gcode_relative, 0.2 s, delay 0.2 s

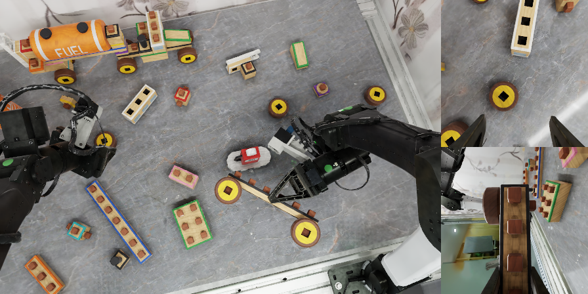R 205 -113 138, -26 96 -13, 7 -12 -99, 31. L 408 233 84, 39 -32 -86, -61 -79 2, 71. Camera 162 7 759, 26 -6 -96, -22 -98 0

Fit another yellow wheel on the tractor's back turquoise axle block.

T1 G91 G1 X0.0 Y0.0 Z0.0 A0.0 B0.0 C0.0 S0.0
T2 G91 G1 X2.7 Y2.6 Z-4.3 A0.0 B0.0 C0.5 S72.0
